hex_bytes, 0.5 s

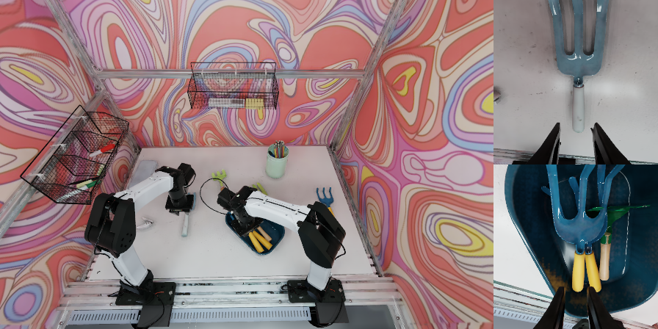R 6 800 327, 8 100 4, 84 -9 53, 26. L -272 821 411, -6 100 -5, 100 6 2, 37. Camera 899, 0 77 64, 100 0 0

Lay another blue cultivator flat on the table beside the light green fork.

7E2805A7C80A82780EBEF8008008008008008009CC
